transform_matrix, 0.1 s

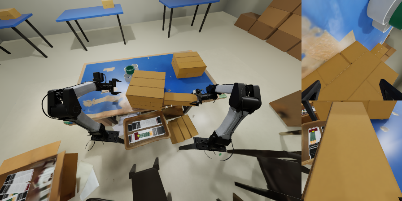R 360 -303 46, 4 87 -49, 100 -7 -4, 89. L 411 348 124, 53 -57 -63, 75 -3 66, 94. Camera -84 3 717, 52 7 -85, 8 -100 -3
right matrix: 0.065 0.997 0.042 0.360 0.484 -0.068 0.873 -0.303 0.873 -0.037 -0.487 0.046; gripper: 0.089
left matrix: 0.399 0.749 0.529 0.411 0.820 -0.033 -0.571 0.348 -0.410 0.662 -0.628 0.124; gripper: 0.094

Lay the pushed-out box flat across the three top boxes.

right matrix: 0.080 0.978 0.195 0.363 0.434 -0.210 0.876 -0.319 0.897 0.014 -0.441 0.104; gripper: 0.049
left gripper: 0.095
